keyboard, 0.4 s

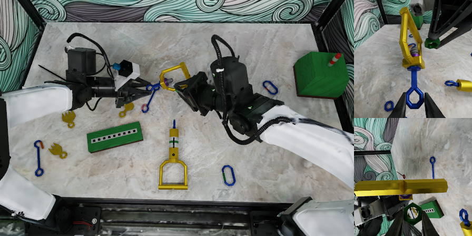R 1 537 336, -69 50 52, 42 87 -27, 24. L -100 571 365, 93 33 17, 16 8 -98, 24. Camera 698, -2 91 42, 100 2 0

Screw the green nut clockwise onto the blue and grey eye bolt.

R> x24 L> x24
